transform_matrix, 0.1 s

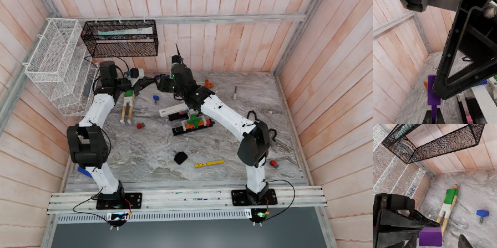R 441 100 314, 68 64 -35, 36 -71 -60, 42. L 452 135 296, 25 -96 -12, -92 -20 -34, 4. Camera -148 -5 966, 49 0 -87, -2 -100 -1
right matrix: 0.635 0.365 0.681 0.441 -0.280 -0.713 0.643 0.100 0.720 -0.599 -0.350 0.314; gripper: 0.042
left matrix: -0.302 -0.920 0.250 0.452 -0.195 -0.197 -0.961 0.135 0.933 -0.339 -0.120 0.296; gripper: 0.004

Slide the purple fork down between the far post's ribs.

right matrix: 0.630 0.356 0.690 0.449 -0.296 -0.711 0.638 0.109 0.718 -0.606 -0.343 0.311
left matrix: -0.326 -0.908 0.261 0.455 -0.203 -0.203 -0.958 0.135 0.923 -0.366 -0.119 0.298; gripper: 0.000
